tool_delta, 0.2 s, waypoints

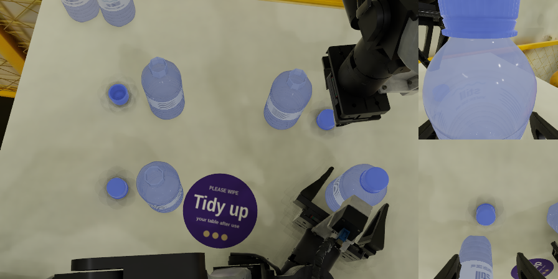R 194 611 243, -5 100 -1, 13 -1 -99, 59. L 220 645 112, 59 3 80, 80 -2 -59, 92. Camera 701, 0 96 29, 100 0 0

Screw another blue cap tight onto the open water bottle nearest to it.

R505494506501505510501 L504498492502496502501
